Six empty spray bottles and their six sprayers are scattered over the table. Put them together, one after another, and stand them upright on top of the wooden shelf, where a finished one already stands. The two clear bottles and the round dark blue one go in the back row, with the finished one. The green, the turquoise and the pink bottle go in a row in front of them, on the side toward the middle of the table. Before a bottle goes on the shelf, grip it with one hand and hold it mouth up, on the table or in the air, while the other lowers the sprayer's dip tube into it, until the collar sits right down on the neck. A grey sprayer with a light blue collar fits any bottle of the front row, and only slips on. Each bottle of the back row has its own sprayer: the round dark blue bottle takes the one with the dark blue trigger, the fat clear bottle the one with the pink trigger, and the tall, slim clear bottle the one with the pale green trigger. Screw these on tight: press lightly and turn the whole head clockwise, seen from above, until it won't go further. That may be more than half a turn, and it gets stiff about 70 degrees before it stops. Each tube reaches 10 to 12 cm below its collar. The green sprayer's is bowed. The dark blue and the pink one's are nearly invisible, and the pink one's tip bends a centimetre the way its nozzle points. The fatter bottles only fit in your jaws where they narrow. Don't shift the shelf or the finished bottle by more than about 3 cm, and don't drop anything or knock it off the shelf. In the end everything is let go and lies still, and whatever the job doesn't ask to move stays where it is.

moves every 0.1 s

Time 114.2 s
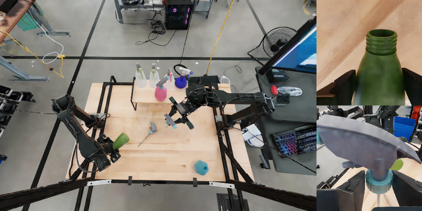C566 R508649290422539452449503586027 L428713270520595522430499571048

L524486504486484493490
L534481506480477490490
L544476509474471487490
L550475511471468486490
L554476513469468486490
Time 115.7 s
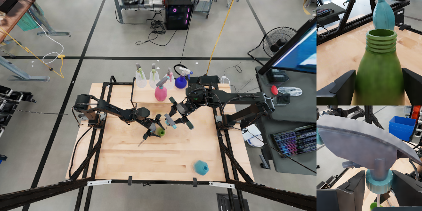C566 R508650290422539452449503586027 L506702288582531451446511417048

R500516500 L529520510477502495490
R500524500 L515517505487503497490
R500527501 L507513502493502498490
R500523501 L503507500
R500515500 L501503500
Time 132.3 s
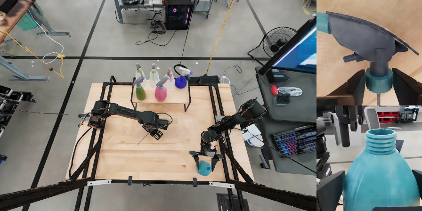C566 R564700236491516402400501509073 L484718295498600495575498433027

L500489500
L500495500
hold
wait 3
R494499504500505500490 L502494500502502496490
R488497507501510500490 L504489500503505491490
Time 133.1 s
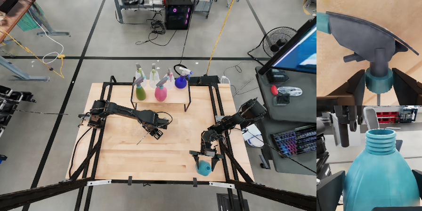C566 R564700237490516402401501510073 L484716295499600495575498433027

R473496518501523500490 L508476499507511481490
R462494528501533499490 L511465498511516474490
R452494539500541498490 L514453498515518466490
R447494544500544497490 L515446498517518462490
R446497547499545497490 L516442499521515460490
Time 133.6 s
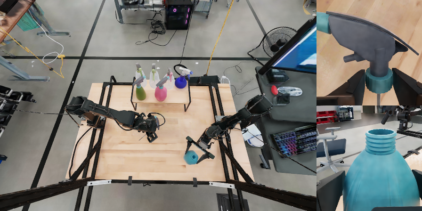C566 R542698253433520428427502568073 L491694294552585511546483413027

R445498549499545497490 L516439499522512460490
R446501549499545497490 L517437498524506461490
R447504549499545496490 L517434498525500461490
R449507548500545498490 L516437498523492465490
R449509549501545499490 L514440500520487467490
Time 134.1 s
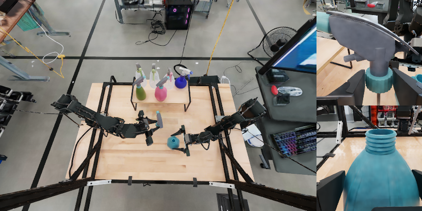C566 R515700276403524495496502600073 L500663293591526534535498406027

R454511545501544501490 L509463500513486476490
R457514544502543503490 L505485500508487484490
R469516533502533504490 L502506500503492492490
R478516524501524504490 L501517499501496497490
R490514511500512502490 L500515500
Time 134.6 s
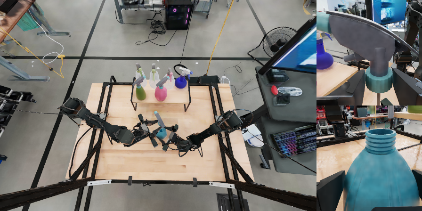C566 R498708292415518550550500586073 L503659293587502549549501413027

R496510505500505501490 L500510499
R499505502 L500504500
R499502500
hold
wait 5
R500500500499500499490 L499500499500501501490
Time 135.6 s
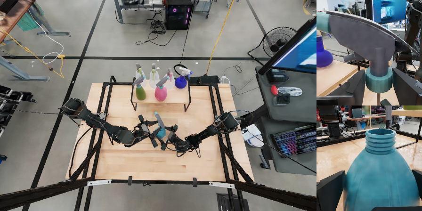C566 R498710293416518552553500585073 L502661293587503549549501413027

L498500500500500502490
R500501499499500498490 L498502500
L499504500499500502490
R500500500 L499507500
L499510500
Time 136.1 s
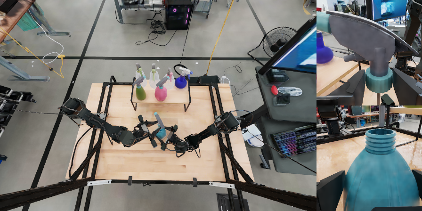C566 R498710293417520552553500585073 L502663293587506549549501413027

L500514500
L500517499
L501521499
L501525500499500500490
L500526502496500500490
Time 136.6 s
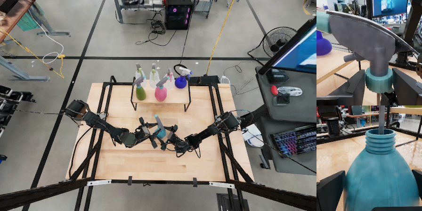C566 R498710293417520552553500585073 L502673293587506549549500413027

L500526503494501500490
L501527503492501500490
L501527502492500501490
L500526501491500501490
L500526500491500501490
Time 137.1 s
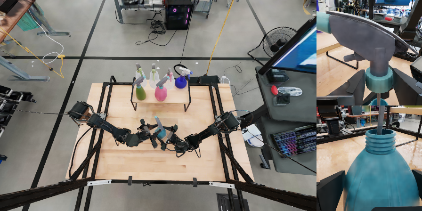C566 R498710293417520552553500585073 L502686294587513548549488414027

L500522500492501500490
L500517499494501500490
L500510499497500500490
L501504499
hold
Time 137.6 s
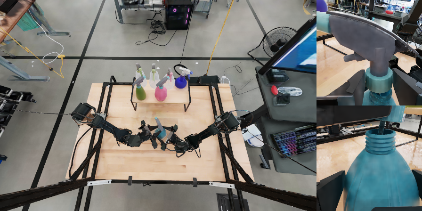C566 R498710293417520552553500585073 L502692294587516546549482415027

hold
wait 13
R500499499 L500504500499501501490
R500499498499499500490 L500508500
L500510500
L500509500
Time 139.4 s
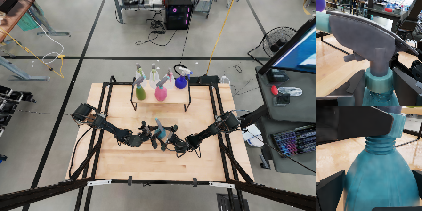C566 R498710293416521551552501585073 L502695294587517545548481414027

L498505497
L497502494
L500502494
L504501495
R501499502 L501502497
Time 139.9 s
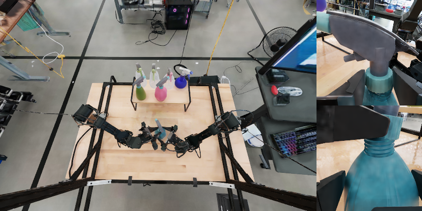C566 R498710292416521550552501586072 L502695293587517547549481415027

L496503499
L497503499502500500490
L501503499504500500490
L501504499510500501490
L499505499516500501490
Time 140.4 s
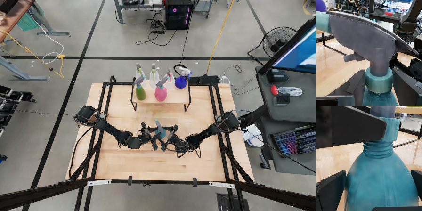C566 R498709292416521550552501586071 L502695292587512548549488414027

L499507501515500500490
L499510502512500500490
L499509502506500501490
L499507500503500502490
L499507501
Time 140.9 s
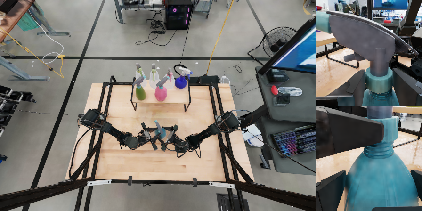C566 R498709292416521550552501586071 L502695292587503549549497413027

L499507501
L499507501
L499507501
L499507501
L499507501
L499507501
L499504501
L498502501
R500499500 L499497502499500502490
L500492502497501502490
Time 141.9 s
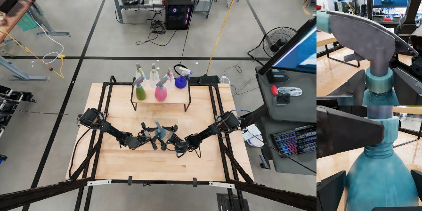C566 R498709293416521551552501585071 L502695292587506549549499413027

R500499500 L500492503491501502490
L501493504487501501490
L500495504487500500490
L499498504489499500490
L500499502493499500490
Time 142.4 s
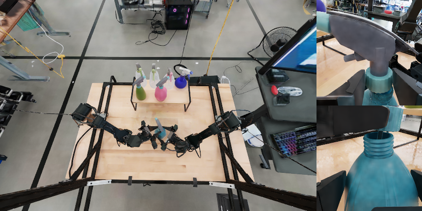C566 R498709293416521551552501585071 L502693294587516546548485414027

L500499501497500500490
hold
hold
hold
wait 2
R500499500499501499490 L500504500
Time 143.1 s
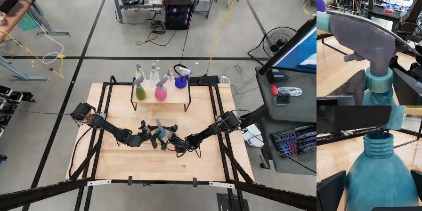C566 R498709293417521551552501585071 L502693294587517546548482414027

L500507500500499499490
L500508500
L500508500
L499505497
L497503494
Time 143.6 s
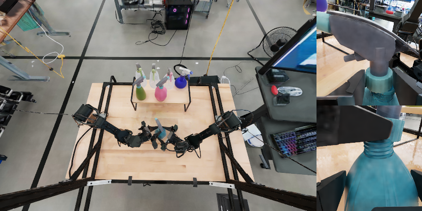C566 R498709292417522551552501585071 L502695294587515547549481415027

L501502494
L506502494
R500499502 L501502497
L494502498
L496502499502501501490
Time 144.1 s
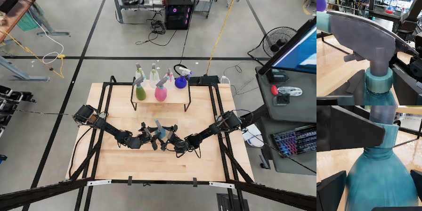C566 R497709292417522551552501585071 L501695292587515547549481415027

L503502499504500501490
L502503499510500500490
L500503499515500500490
L498506501515500500490
L500508502512500500490
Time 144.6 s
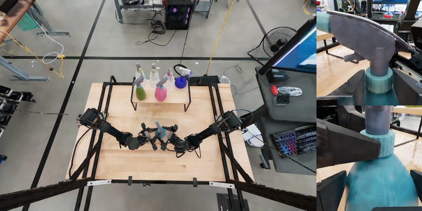C566 R498709293417522551553501585070 L502697292587507548549498413027

L500506502506500500490
L500503500
hold
hold
L500501500500500500514
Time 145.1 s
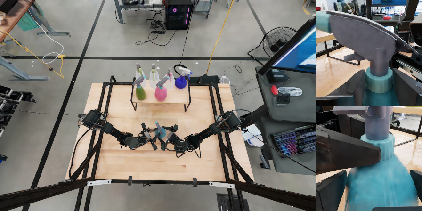C566 R498709293417522551553501585070 L502698292587505548548501413027

L499502500500500500514
L499502499500500500512
L498499499
L492499496
L486499492
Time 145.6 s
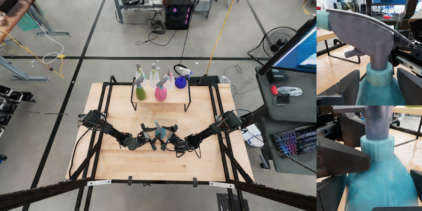C566 R498709293417522551553501585070 L500699291587505548548502413040

R500497502499500500490 L480499488
R500493504499501501490 L477498487
R500481512498504503490 L481499490
R500470518496506506490 L486499493
R503455526494509508490 L494498497
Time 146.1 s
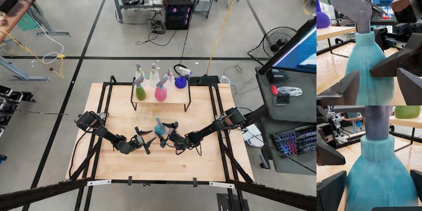C566 R497699298419520555558508581070 L491698286587505548548502412040

R506446528494510509490 L498499499
R515444529494511507490
R521446528494512506490
R532455530495513502490
R539463533497515499490
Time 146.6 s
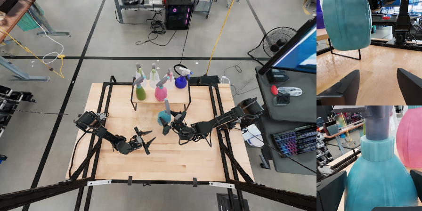C566 R507673313431518570572521566070 L491698286587505548548502413040

R545476539500517494490
R548484543502518492490
R547492546503519490490
R544497545504519490490
R533500535504515491490
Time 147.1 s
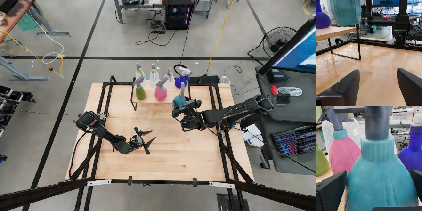C566 R528667334459522588591507541070 L491698286587504548548502413040

R524501526503512493490
R512501513501506496490
R505500505
hold
hold
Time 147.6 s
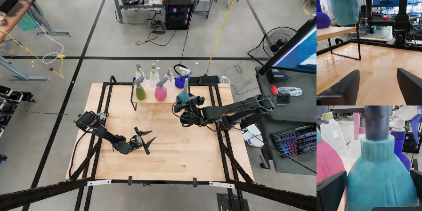C566 R533667340466523591594502534070 L491698286587504548548502413040

hold
hold
R500501503
R500502506
R500502512501501501490
R500503517
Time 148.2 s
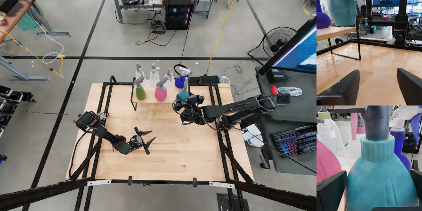C566 R533668342467522592594502534070 L491698286587504548548501413040

R501504521501500501490
R501504523501500501490
R501505518
R501506513501500501490
R500507506
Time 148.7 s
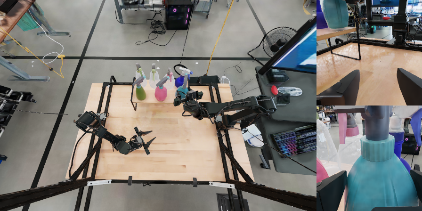C566 R533670352467520592594503533070 L491698286587504548548501413040

R500507503
R500505501
R500505501
R500503500
R500502500
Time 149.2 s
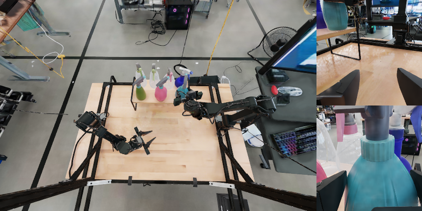C566 R533672352467519592594504533070 L491698286587504548548501413040

R500502500500500499514
R500502500500500499510
R500502500500500499509
R500501500
hold
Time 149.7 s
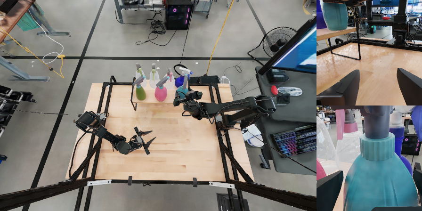C566 R533672352467520592594503533078 L491698286587504548548501413040

hold
hold
R501499496
R502499492
R505497482
R508496476499500500500
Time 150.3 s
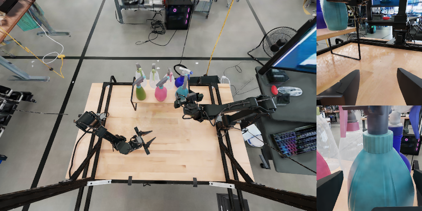C566 R535672347467520592594503533078 L491698286587504548548501413040

R509494471
R511494470
R509493476
R507494482
R504496490501500500500
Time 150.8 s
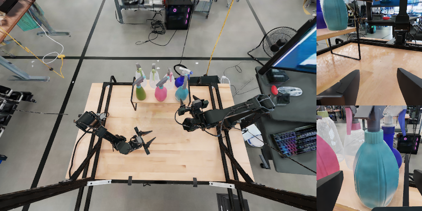C566 R539669336467520592594503533078 L491698286587504548548501413040

R502498495
hold
hold
hold
hold
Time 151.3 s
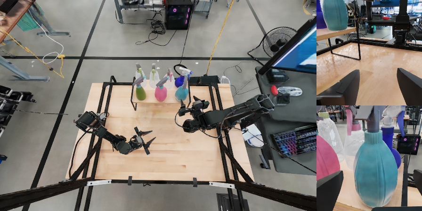C566 R539668335467520592594503533078 L491698286587504548548501413040

hold
hold
hold
hold
hold
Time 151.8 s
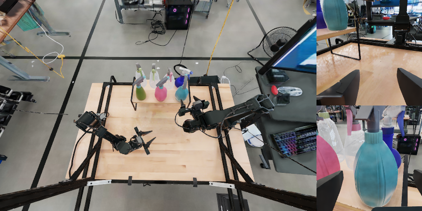C566 R539668335467520592594503533078 L491698286587504548548501413040

hold
hold
hold
hold
hold
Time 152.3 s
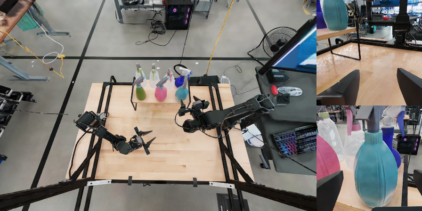C566 R539668335467520592594503533078 L491698286587504548548501413040

done
